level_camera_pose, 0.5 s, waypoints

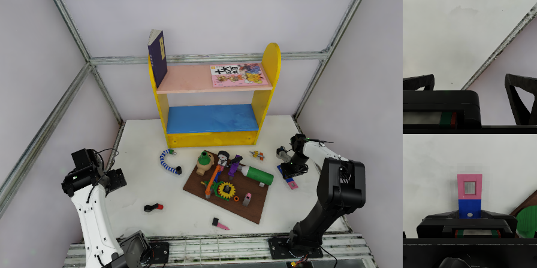R 414 833 429, 0 100 -2, -96 0 -27, 34. L -362 658 303, -22 91 35, -87 -2 -50, 87. Camera 877, -1 76 65, 100 2 0
R603708357500600498404500473034 L409664326478591535413498450087

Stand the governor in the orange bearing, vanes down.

R604711357501600497404500472022 L409664326478591535413498450086
